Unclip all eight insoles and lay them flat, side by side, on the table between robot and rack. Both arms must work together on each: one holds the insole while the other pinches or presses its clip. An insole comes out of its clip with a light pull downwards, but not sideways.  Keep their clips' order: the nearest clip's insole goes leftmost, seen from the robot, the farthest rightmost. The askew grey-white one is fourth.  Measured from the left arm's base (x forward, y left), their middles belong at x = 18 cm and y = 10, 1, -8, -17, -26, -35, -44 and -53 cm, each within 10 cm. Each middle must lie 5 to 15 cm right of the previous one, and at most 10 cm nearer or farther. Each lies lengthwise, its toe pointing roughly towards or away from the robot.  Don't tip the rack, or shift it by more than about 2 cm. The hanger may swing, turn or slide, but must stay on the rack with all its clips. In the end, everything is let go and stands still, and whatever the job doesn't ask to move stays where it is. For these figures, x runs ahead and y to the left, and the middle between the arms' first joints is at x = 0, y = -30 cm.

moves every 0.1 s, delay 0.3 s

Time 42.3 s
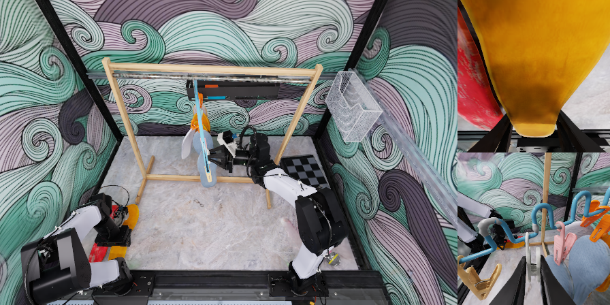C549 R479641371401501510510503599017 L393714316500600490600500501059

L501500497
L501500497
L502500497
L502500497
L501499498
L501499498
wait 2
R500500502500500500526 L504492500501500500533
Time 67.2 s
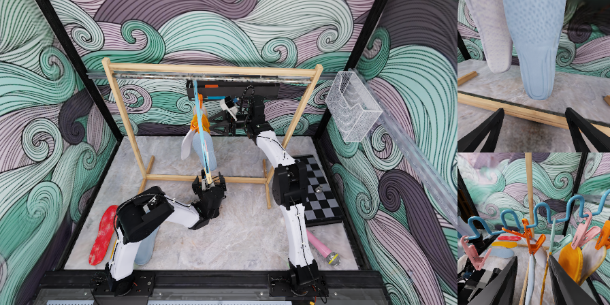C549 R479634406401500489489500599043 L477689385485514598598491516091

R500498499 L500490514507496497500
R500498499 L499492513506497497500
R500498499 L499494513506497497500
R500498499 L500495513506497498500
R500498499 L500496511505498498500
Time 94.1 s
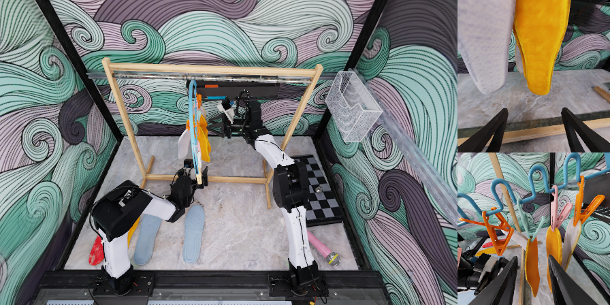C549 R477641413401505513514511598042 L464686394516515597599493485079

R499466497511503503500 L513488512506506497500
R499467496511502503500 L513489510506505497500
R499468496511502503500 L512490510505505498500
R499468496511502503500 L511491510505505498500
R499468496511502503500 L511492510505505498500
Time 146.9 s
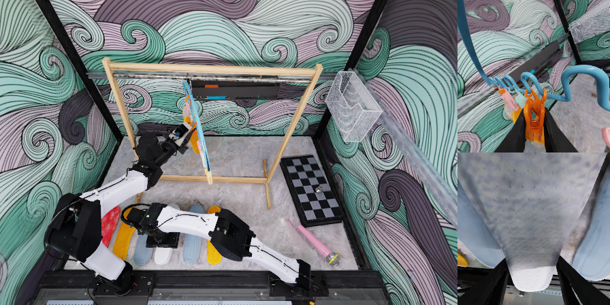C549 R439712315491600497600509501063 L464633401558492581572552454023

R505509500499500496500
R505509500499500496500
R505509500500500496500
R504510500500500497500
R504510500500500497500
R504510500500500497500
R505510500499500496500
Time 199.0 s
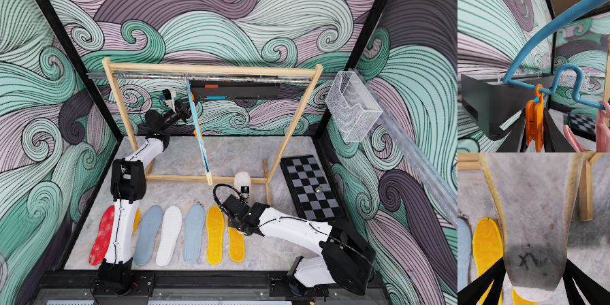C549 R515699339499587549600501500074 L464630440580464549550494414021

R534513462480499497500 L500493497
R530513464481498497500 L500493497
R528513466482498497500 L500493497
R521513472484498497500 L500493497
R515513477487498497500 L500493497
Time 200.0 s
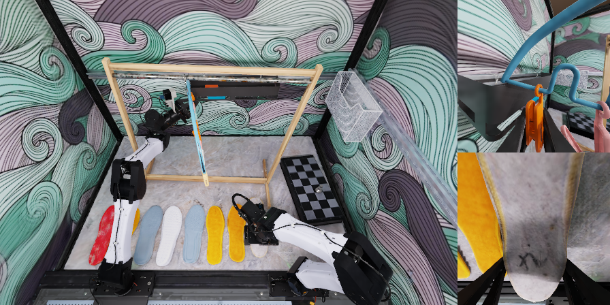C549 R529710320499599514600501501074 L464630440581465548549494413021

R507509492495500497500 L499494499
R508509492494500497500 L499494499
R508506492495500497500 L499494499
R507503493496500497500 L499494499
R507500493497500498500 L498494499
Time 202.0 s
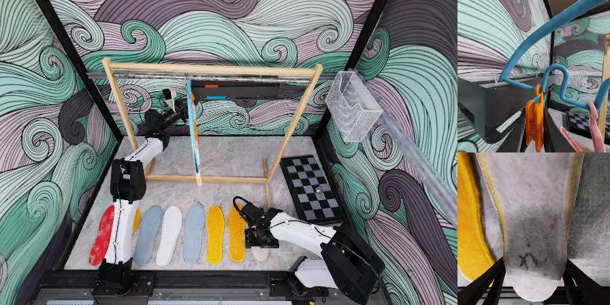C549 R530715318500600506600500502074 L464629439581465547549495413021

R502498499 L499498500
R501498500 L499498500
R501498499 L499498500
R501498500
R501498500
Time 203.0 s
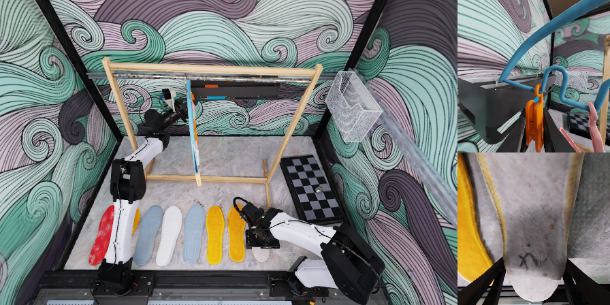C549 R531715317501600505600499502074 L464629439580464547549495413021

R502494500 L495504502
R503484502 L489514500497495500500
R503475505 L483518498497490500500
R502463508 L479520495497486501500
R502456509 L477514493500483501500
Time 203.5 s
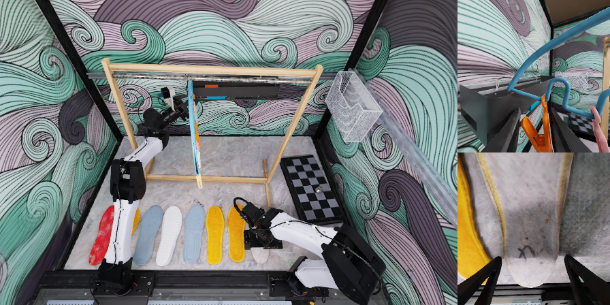C549 R532714316502600504600498502090 L463626439580462547550497413041

R504458505 L478513494501483501500
R506458503 L478515490501482501500
R507458501498499498500 L477518485501481500500
R506462501498499498500 L479518485500483501500
R506466500 L478514479501482501500
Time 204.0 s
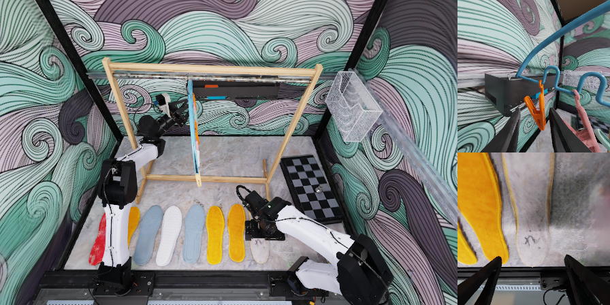C549 R532700321500600507600500501090 L456630435571464561563495423041

R506471499498499498500 L477513473501482501500
R506478499 L480514476501485501500
R504486499 L481513474501484501500
R503494498 L480515472501484500500
R502497499 L482519473499485501500
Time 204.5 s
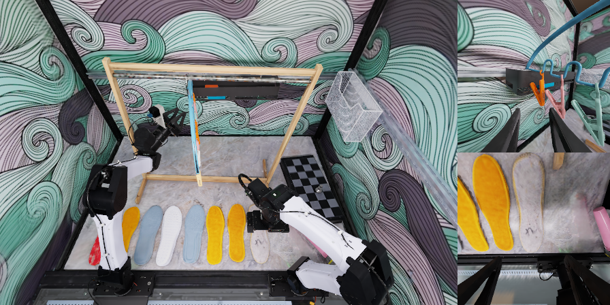C549 R533687323500600506600500501090 L448634425556465575578495438041

R500497501 L485515475500487501500
R499497502 L488513479500488501500
R499496503 L489515481499490501500
R499497503 L491516484499491501500
R499497503 L493516488498493501500
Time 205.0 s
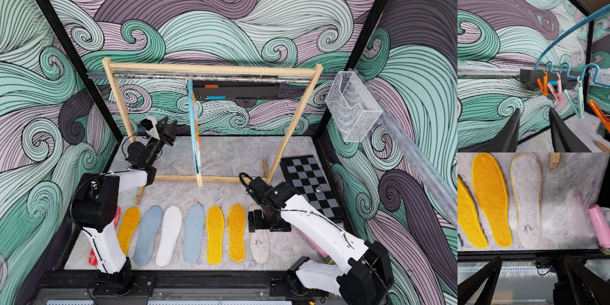C549 R534686322501600505600498502090 L440636414541463583589496454041

R499496503 L496516490498495501500
R499496503 L498516491497496501500
R499496503 L498516491497496501500
R499497503 L499516492497497501500
R499496503 L499516492497497502500
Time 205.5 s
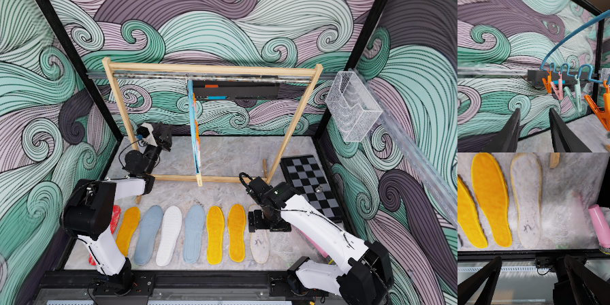C549 R534686322502600505600498502090 L436636408532462587593496464041

R499497503 L499517493497498502500
R499497503 L501517496497499502500
R499498502 L503516498497500501500
R499498502 L504516500497500501500
R499498502 L505517500496501502500
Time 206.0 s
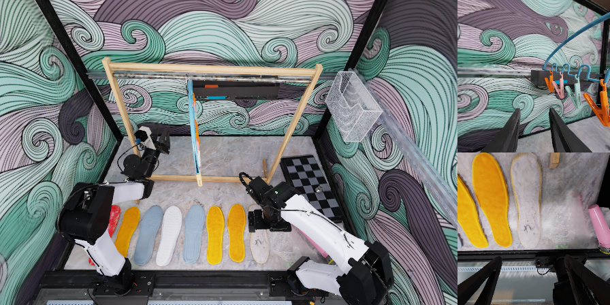C549 R534685322501600505600498502090 L434636405528461588595496469041

R499498502 L505518500496501502500
R499498502 L504519500495501502500
R499498502 L504519500495501502500
R500499502 L505518500495502502500
L505518501496502502500
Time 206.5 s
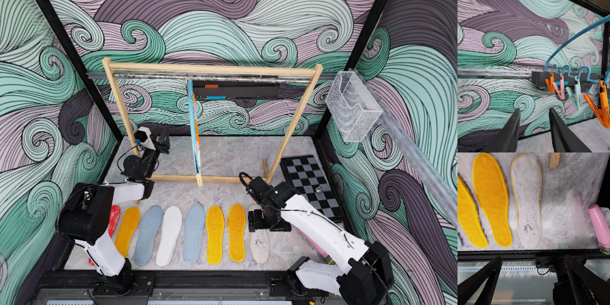C549 R534685322501600505600499502090 L434636404526460588595496470041

L505518501495502502500
L505519501495502502500
L505519501495502502500
L505519501495502502500
L505519501495502502500
L505519501495502502500
L505517501496502502500
L504514502497501501500
L504511502497501501500
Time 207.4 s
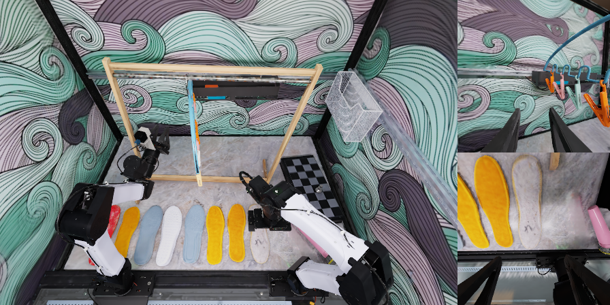C549 R534685322501600505600499502090 L434637404526461588595496470041

L504510502
L503510502
L503510502
L503510503
L502509503
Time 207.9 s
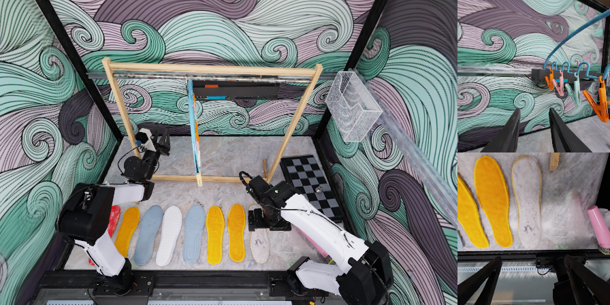C549 R534685322501600505600499502090 L434638404527462589595496470041

L502509503
L501509503
L501509502
L501508502
L501508503
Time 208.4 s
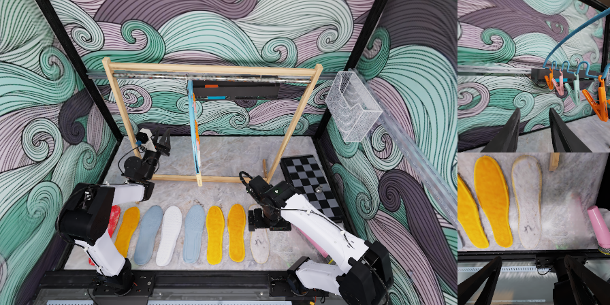C549 R534685322501600505600499502090 L434638404527462589595496470041

L501508503
L501507503
L501507503
L501507503
L502507503
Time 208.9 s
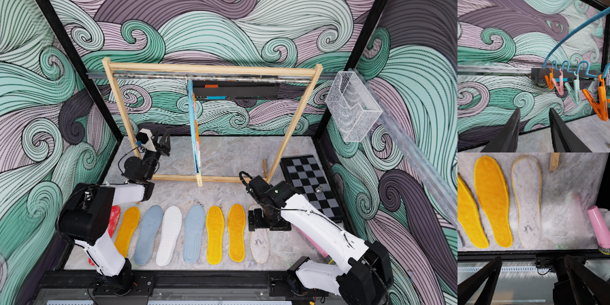C549 R534685322501600505600499502090 L434638404527463589595496470041

L501508503
L501507502
L501507502
done
